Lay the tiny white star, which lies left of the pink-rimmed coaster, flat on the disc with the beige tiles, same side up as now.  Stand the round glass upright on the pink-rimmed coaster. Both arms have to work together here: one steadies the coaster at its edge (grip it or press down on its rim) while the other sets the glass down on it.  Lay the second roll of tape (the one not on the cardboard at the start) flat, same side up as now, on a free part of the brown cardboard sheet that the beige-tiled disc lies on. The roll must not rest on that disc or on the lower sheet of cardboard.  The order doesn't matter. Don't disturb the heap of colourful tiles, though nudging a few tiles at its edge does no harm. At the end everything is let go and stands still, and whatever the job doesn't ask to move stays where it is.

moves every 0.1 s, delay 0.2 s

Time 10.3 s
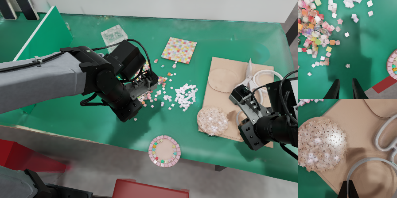C560 R554638296479590538586499550004 L471633309515598510561499421022

R503513493496501501520 L499506499
R501507497498501501520 L498505497499499502500
R501504498499500500515 L497506496498499503500
R500502499 L496506495498499503500
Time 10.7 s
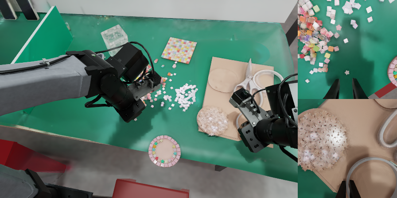C560 R554642295479591535587501550015 L473634310517598512561499421022

L496505495498499503500
L496503496498499502500
L497502497
L498501498
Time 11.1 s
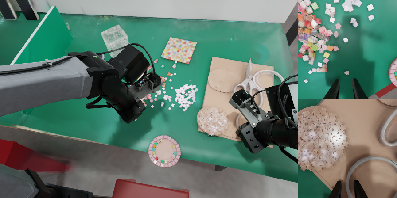C560 R554642294478591535587502550022 L473635310516598511561499421022

L499501499
hold
hold
hold
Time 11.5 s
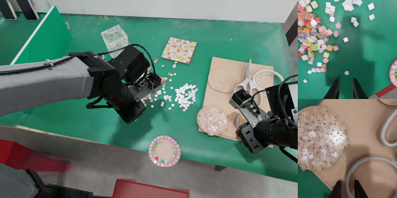C560 R554642294478591535587502550022 L473636310515598511562499421022

hold
R500495499 L497507497
R500489499 L495516495
R500482499 L495521495
R500475499 L499520499
R500467501 L505512505503500497500
R499461503 L507506507504500497500
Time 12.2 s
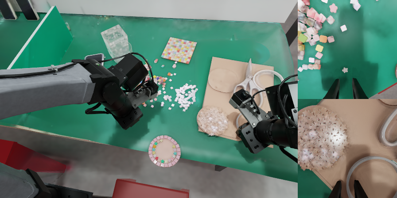C560 R554642294479592533587502550022 L470641306512599507562499421022

R498456496 L507503507504500497500
R498453486 L506503506503500497500
R495462462 L504504504502500498500
R493473442 L504504504
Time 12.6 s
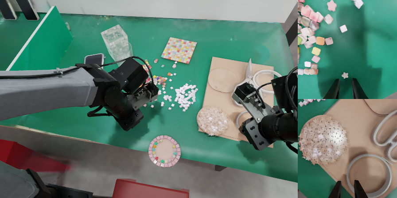C560 R555634294479592534587502550022 L470643307513599509562499422022

R492486429 L504504504
R497498424495504499500 L504503504
R501502433495506498500 L504503504
R503501442496507497500 L504503504
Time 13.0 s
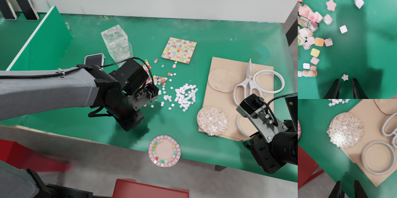C560 R550625279474589537584502554022 L470644307512599509562499422022

R506501454496507497500 L504503504
R509501462497508496500 L504503504
R512502476497509496500 L504503504
R512501486498508496500 L503503504
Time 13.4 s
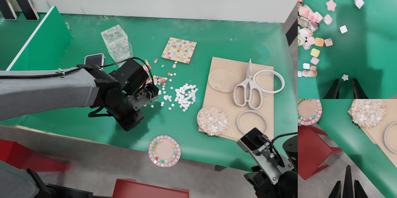C560 R546625262472590534583504556022 L470644307513599509562499422022

R512501494499508496500 L503503503502500498477
R510499497501507497500 L503503503502500498477
R509499498501506497500 L502503503502500499491
R508499498501504497500 L501503503502500499491
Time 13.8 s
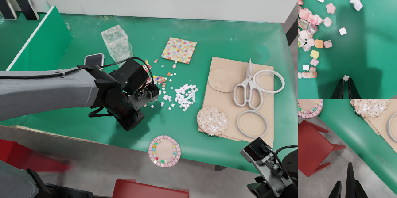C560 R547625258474591533585505553022 L471644307514599509562499421009

R507499499501503498500 L501503503502500499491
R505499499 L501497503
R502498500 L501492503
L501485503
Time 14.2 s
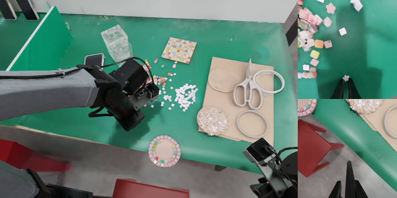C560 R549625257478592534587503550022 L471644307514599509562499421009

L501479503
L502475503
L503471504
L503473504
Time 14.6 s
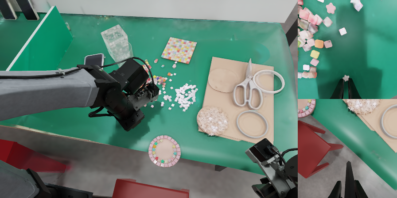C560 R550625257478591535587502549022 L471644307513599509562499421009

L502476504502500498491
L502479503
L502480503
L502481503502500498491
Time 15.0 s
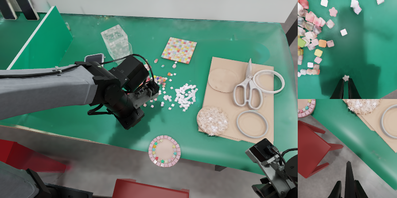C560 R550625257478591535587502549022 L471642307513599509562499422009

L502482503503500498491
L502484503503500498491
L501489502
L500495501
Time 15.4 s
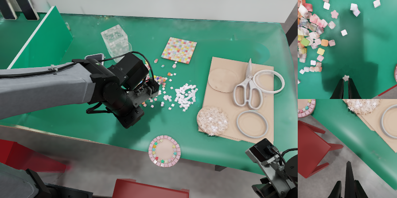C560 R550625257478591535587502549022 L471639307514599510562499422009

hold
hold
hold
hold
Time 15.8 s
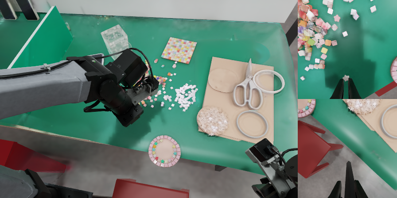C560 R550625257478591535587502549022 L471637308514598511562500422009

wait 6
L510496500
L519491499
L536490497500501499491
L546496494498501501491
L557505490497502503491
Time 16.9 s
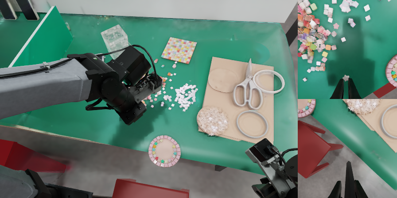C560 R550625257478591535587502549022 L476633309517598514561500421009

L563511489496501504491
L566511489497501503491
L566510490497500503491
L560511491497500504491
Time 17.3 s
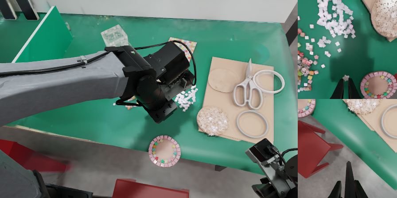C560 R550625257478591535587502549022 L494630308520597514557500418009

L554513491497500505491
L543517491497499506491
L536520491497499507491
L524528492497498507491
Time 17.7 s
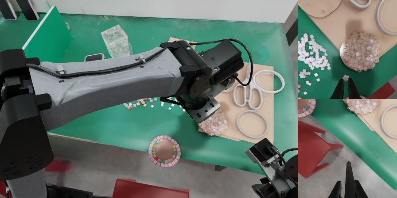C560 R550625257478591535587502549022 L522628306524596514553498415009

L517535493497498507491
L505539494497498508491
L501539496497498507491
L497533497498499506491
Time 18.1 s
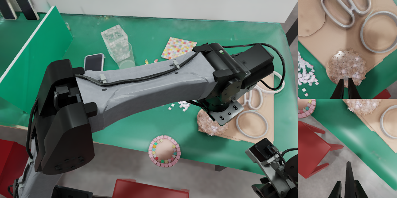C560 R549625257478591535587502549022 L533631304524596513553498415009

L498528498498499504491
L498524498499499504491
L497524497498499504491
L497524497498500504491
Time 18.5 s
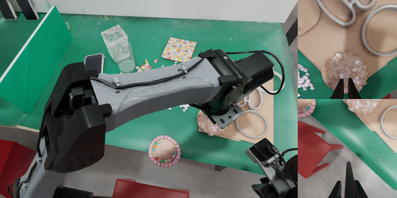C560 R549625257478591535587502549022 L533634304521597512554499416009

L497524497498500504491
L497524497498500504491
L497524497498500504491
L497522497499500504517
L498515498499500503517
L499507499500500501514
hold
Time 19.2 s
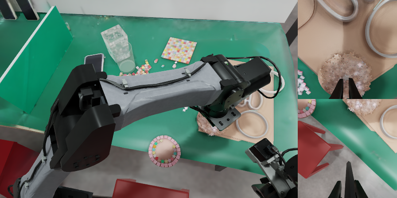C560 R549625257478591535587502549022 L532639303518598511554499416017

hold
hold
hold
hold
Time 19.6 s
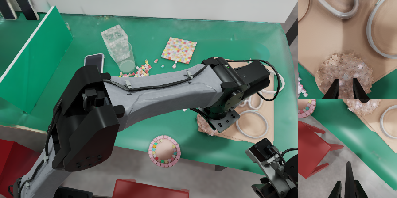C560 R549625257478591535587502549022 L532640303517598511554500416024

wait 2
L498491502
L495483504
L487470510
L478456516
L468446525502491499506
L458439532504482498506
L452442535505474498519
L448451534505469498516
L447460533505466499523
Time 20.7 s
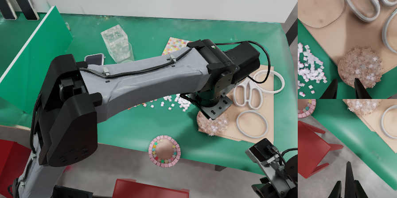C560 R549625257478591535587502549022 L525631311518597515563501422033

L446465533505465499515
R491502507496502505496 L447464535506464498523
R482504514492504510500 L446462535507463498516
R469507524485507517489 L445462536507463498523
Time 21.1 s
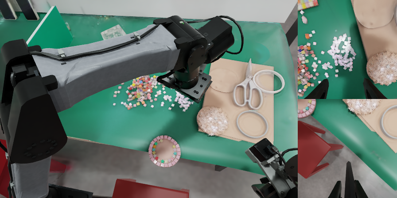C560 R549625257478591535587502549022 L512624322513596525584503446062

R458506531482509524491 L444463535507463498515
R449504536481511529491 L442468534507463499510
R445502537481512532495 L441470533507463499500
R443500538481513534493 L441473532507463499500
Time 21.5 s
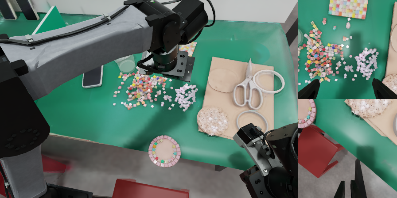C560 R542629263470593521589519541009 L498618334504594534598503480088

R443500537480514534500 L442474532507463499500
R443501532479514534500 L445476531507467499500
R443502527478514533500 L449477530507470499500
R449502520481512528500 L457480527506480499500
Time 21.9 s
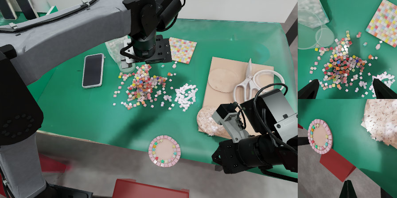C560 R528633272450586510585546526000 L484617344493593537599502512090

R453501515485510523500 L463484523504489500500
R461499509490506517500 L471487517502495500500
R467499505493503512500 L478488514
R479498503495502508500 L486488509
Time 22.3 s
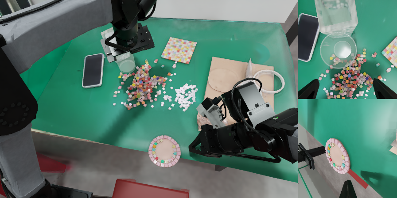C560 R512637279430572503572569505000 L470615354485591538593500537090

R488498501496502505500 L493488506
R494499499496502503500 L496488503
R496501498495501503500 L497488503
R497501497495501502500 L497488503
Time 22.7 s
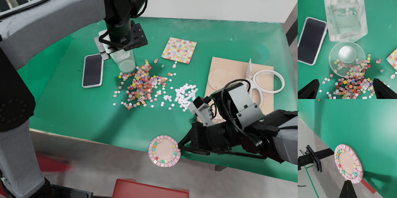C560 R506636281426567504567574503000 L466615356484591538592500539090

R497502496496500502500 L497488503
R498502497496500502500 L497488503
R498502497497500501500 L498488502
R499501498 L499490501
